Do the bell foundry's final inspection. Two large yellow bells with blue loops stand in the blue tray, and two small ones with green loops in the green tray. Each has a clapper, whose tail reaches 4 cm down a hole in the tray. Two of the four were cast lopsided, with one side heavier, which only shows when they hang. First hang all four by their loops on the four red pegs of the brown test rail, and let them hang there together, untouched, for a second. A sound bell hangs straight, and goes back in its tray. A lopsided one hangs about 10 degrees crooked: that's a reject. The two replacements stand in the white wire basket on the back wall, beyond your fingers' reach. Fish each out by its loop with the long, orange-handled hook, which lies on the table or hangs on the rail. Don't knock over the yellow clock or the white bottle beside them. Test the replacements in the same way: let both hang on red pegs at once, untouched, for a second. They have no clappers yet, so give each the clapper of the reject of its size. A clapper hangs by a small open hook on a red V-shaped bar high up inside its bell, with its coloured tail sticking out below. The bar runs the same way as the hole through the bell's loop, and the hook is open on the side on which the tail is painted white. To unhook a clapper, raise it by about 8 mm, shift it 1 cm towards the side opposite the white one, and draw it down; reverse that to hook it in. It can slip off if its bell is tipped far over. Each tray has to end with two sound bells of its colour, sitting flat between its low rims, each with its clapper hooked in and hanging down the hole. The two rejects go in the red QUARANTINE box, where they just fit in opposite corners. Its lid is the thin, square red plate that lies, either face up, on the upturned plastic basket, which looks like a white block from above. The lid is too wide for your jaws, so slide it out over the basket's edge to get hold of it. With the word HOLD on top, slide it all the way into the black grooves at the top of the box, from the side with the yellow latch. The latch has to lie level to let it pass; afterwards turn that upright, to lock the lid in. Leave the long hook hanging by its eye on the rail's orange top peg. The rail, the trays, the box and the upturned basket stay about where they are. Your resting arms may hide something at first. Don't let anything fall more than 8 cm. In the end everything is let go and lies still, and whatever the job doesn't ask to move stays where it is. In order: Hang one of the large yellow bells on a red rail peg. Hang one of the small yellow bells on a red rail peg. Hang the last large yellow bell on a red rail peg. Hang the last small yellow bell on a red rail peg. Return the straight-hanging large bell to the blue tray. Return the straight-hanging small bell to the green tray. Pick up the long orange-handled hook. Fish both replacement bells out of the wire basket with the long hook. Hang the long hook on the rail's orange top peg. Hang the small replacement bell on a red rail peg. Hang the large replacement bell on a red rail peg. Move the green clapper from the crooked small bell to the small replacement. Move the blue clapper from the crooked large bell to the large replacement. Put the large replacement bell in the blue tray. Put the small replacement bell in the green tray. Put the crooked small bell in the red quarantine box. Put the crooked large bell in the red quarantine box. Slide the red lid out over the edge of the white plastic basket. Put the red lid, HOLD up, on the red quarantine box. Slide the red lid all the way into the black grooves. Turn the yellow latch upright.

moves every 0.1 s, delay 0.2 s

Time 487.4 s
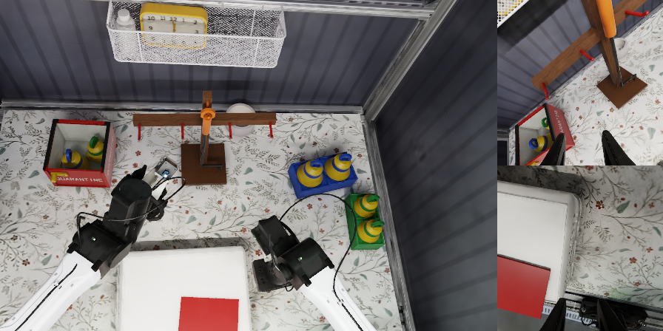C565 R545759300489599510596508525008 L476733348519545587579546459037

R530483519516486500500 L523480464514509504500
R525483518515489500500 L519481470512507503500
R520483517514488500500 L516481470513507502500
R517485516513488500500 L515483467513507502500
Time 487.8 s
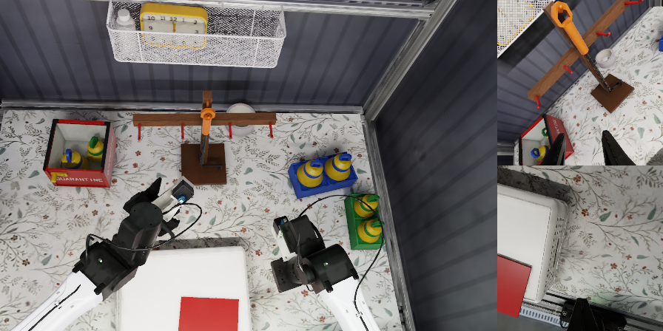C565 R554756303487598517594507533000 L484730339525538589572554456037

R520485516513489500500 L519485460514508503500
R518485516513491499500 L516484467512507502500
R510487514512492499500 L513486468512506502500
R504489513510494499500 L511489466512506502500
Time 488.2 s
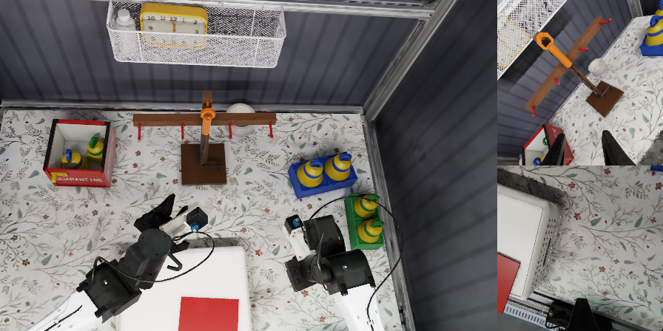C565 R560754304484596521591506540000 L492728329533532589565561455037

R502490513509496499500 L514493459513508503500
R503490513508498499500 L511492466511507501500
R504490513508499499500 L509492467511506501500
R504490513508499499500 L508494465511506501500
